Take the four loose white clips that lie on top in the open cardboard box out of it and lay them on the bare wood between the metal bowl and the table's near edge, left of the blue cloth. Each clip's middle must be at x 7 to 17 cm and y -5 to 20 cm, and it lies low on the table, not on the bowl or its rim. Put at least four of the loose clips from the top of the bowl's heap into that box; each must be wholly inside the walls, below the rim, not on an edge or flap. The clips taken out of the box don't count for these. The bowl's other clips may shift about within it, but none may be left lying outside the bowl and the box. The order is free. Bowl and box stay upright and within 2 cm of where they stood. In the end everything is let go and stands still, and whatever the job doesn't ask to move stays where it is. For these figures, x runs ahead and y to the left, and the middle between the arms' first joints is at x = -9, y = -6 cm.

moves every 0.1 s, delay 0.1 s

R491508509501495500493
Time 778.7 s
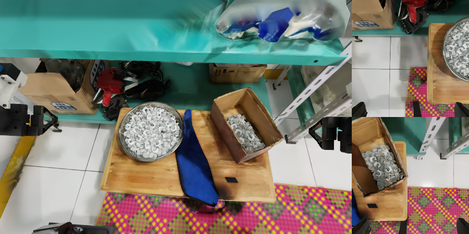C563 R585600289502589545600499497093 L409601302505589546600498494093

R482515518502490499493
R475521525503486499484
R472520529505484499488
R474517530506485499494
R473517532506484499488
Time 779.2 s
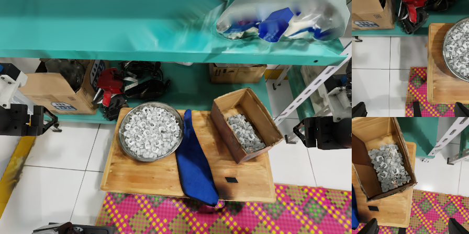C563 R578608295497589545600499509076 L409601302505589546600498494093

R471518534506484499488
R470520534506483500493
R479512525505487500500
R479512525506487500488
R476513527506486500488
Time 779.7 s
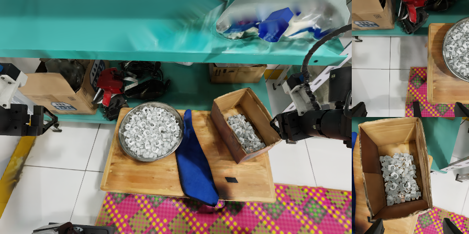C563 R568616305490587547596497526062 L409601302505589546600498494093

R469519529505483500494
R468524531505481500488
R469525530505481500488
R470525529506481500493
R473529526504483500493
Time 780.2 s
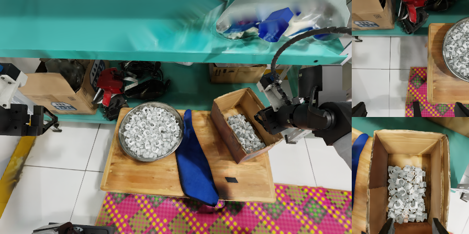C563 R559625315481586547590495544042 L409601302505589546600498494093

R476534522501485501494
R480535518499488501500
R485524512499491501500
R488521507498493501500
R491518504497495501500
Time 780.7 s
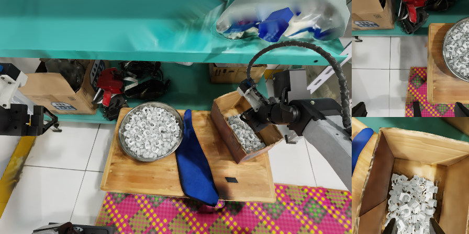C563 R553639321476587543583496556036 L409601302505589546600498494093

R492521502495496501500
R492522500494496501500
R492518499495497501500
R493514498496497501500
R493512498496497501500
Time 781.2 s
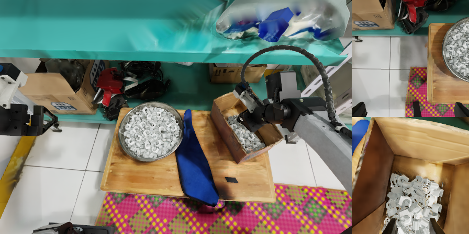C563 R552645323476589538582498557036 L409601302505589546600498494093

R494513498496497501500
R494514498495497501500
R494513498496497501500
R494510498496498501500
R494506498498498501500
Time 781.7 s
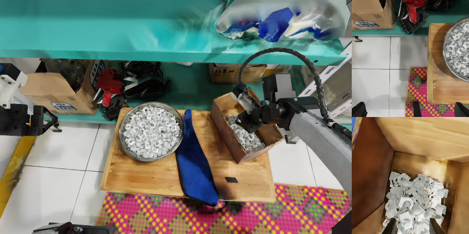C563 R552649323476591535582500557036 L409601302505589546600498494093

R494504498498498501500
R494503498498498501500
R494503498498498501500
R495503498498498501500
R495502498
R497501498
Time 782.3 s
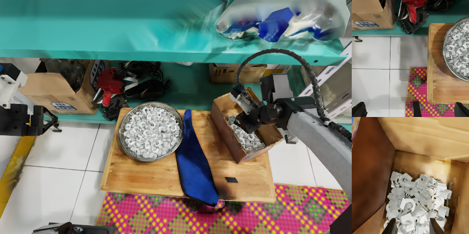C563 R551651322475591533581501558036 L409601302505589546600498494093

R498499499
hold
hold
hold
hold
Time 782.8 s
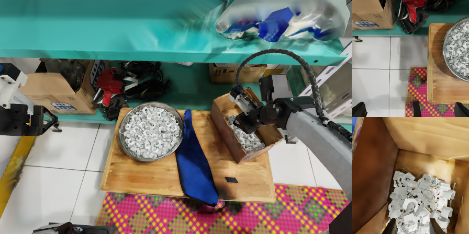C563 R550651322474591532581502559036 L409601302505589546600498494093

hold
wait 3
R498510500498499500500
R497518500495499500500
R496523500494499500500
R496521500495499500500
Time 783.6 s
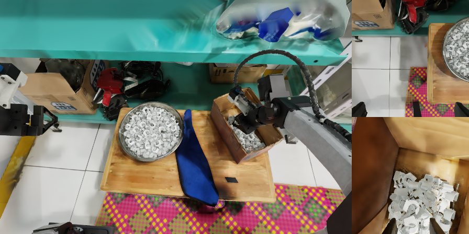C563 R550654322474592529580504559036 L409601302505589546600498494093

R497511500
R498508501499500500500
R499507502499500500500
R500510502498500500500
R500510502
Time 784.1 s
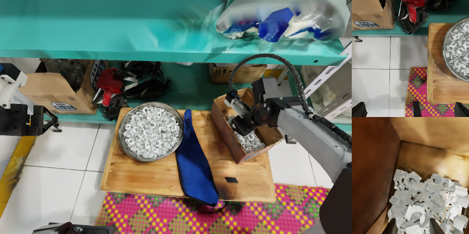C563 R549659321474594523580507560036 L409601302505589546600498494093

R500509502498500500500
R500508502
R500507502
R500505501
R500503501
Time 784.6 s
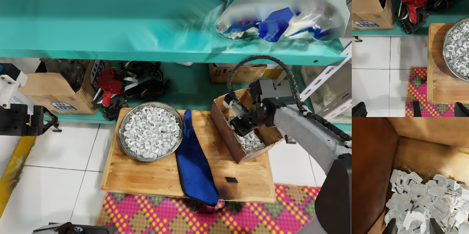C563 R549663321475595521580508560036 L409601302505589546600498494093

R500502501
R500503500
R500503500
R500503500
R500503499
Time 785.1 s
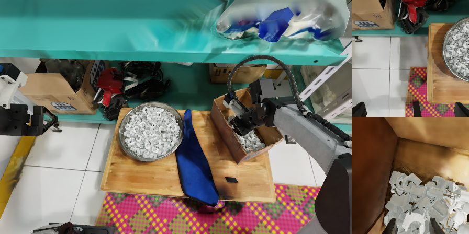C563 R549662322475594522580508560036 L409601302505589546600498494093

R500503498
R500503498
R500503497
R500502498
R500502498
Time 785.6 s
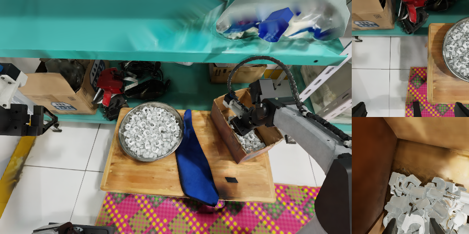C563 R549663322474594522580508560036 L409601302505589546600498494093

hold
hold
R500500500499500500476
R500500500499500500476
R500499500499500500487
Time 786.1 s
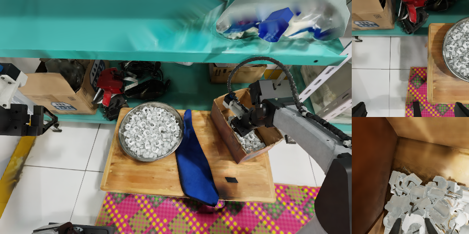C563 R549663322474594521580508560024 L409601302505589546600498494093

R500499500499500500490
R500499500499500500490
R500499501499500500490
hold
hold
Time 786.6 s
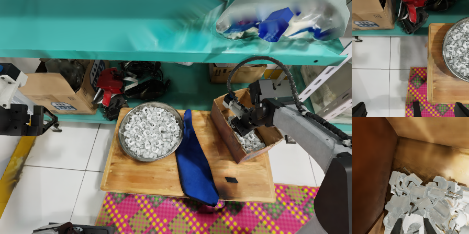C563 R549663322474594521580509560023 L409601302505589546600498494093

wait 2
R500487501504500500490
R500475501507500500490
R500456502513500501490
R501437502518500501490
R500421502523500502490
R500417500524500502490
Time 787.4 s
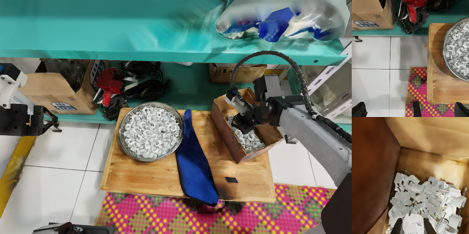C563 R549653323473592530580504560023 L409601302505589546600498494093

R491425491516499502490
R481431484508498501490
R471451478503497501490
R468470472
R470486466498501500490
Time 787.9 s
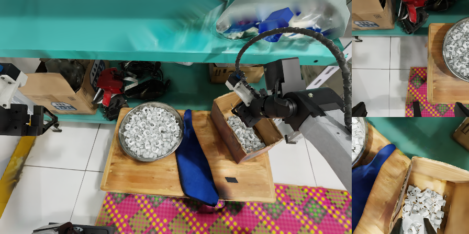C563 R541628320469585542576496565023 L409601302505589546600498494093

R482492475499503499490
R483498477499504499490
R482502477500504499490
R475503473500503500490
R481498480502504500490
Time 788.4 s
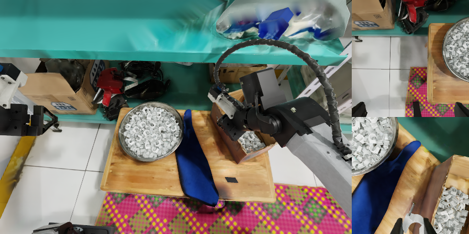C563 R528629309468588536573499568023 L409601302505589546600498494093

R482499484503505501490
R481502485504505501490
R475506481504504502490
R481501488505504502490
R481500490505504503490
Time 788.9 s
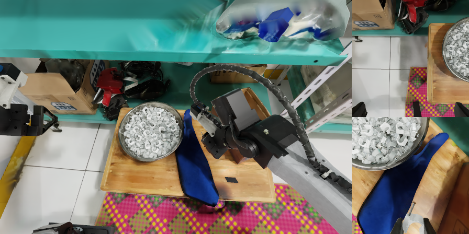C563 R516635297468590530570501571023 L409601302505589546600498494093

R479501491506504503490
R473506485505503503490
R479503489505504503490
R479502491505505503490
R477504491505505503490
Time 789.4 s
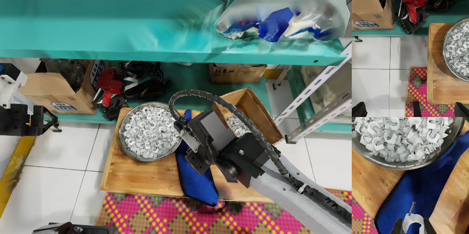C563 R507639289467590528569502572023 L409601302505589546600498494093

R472510486504504503490
R479510491503504503490
R479512493502504502490
R476513492503504502490
R470515487503503502490
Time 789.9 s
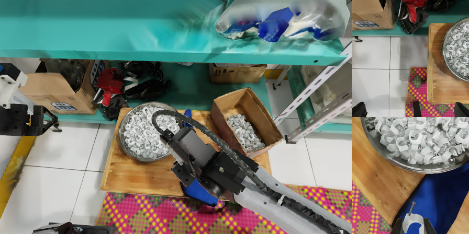C563 R496644281466590527568503574023 L409601302505589546600498494093

R476512490503504502490
R481517494502505502490
R483522496502505502490
R481529494502503501490
R485522496502503501490
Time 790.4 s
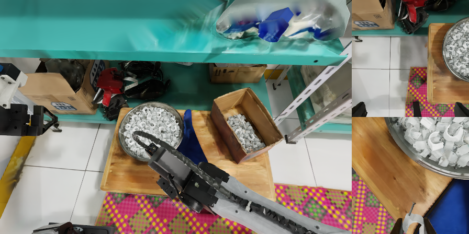C563 R487652275467591524566505575023 L409601302505589546600498494093

R490520502502503499490
R495518508502504498490
R497520508501504497490
R497517507501503497490
R496509508503503499490
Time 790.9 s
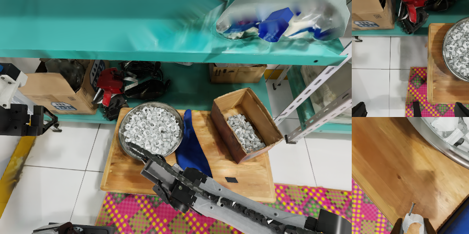C563 R485664272473594519566504575023 L409601302505589546600498494093

R495504509504503500490
R494501509504503501490
R494501509504503501490
R495502509504503501490
R495502509503503501490
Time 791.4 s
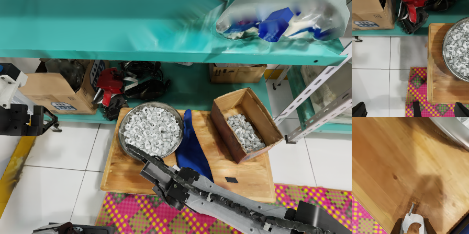C563 R485669272477596517566503575023 L409601302505589546600498494093

R495502509503503501490
R495499509504503501490
R496497509504503502490
R497497508504503501490
R497497508504503501490
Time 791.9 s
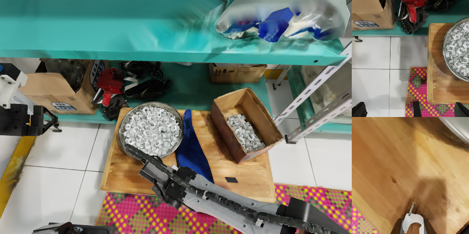C563 R485671272478596517566503575023 L409601302505589546600498494093

R497497508504503501490
R498497507504503501490
R498497506504502501490
R498497505503501501490
R499497503
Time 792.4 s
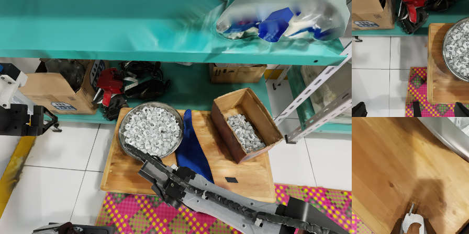C563 R484671273478596519568501574023 L409601302505589546600498494093

R499498501
hold
hold
hold
R500499500500500501514
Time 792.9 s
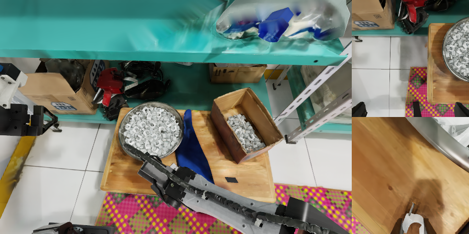C563 R484670274477595521568500573023 L409601302505589546600498494093

R500499499500500501513
R500499499500500500510
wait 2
R502500499
R502493500500500502500
R502486500501500503500
R501473500502497505500
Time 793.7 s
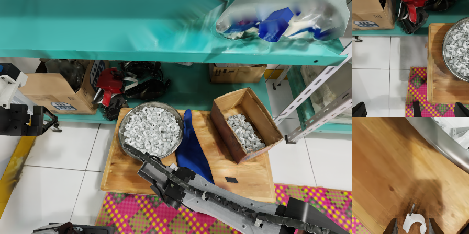C563 R484670274477595521568500573035 L409601302505589546600498494093

R501462500503495506500
R498454507503488504500
R494449513502482501500
R488456524502479500500
R487466531501478498500
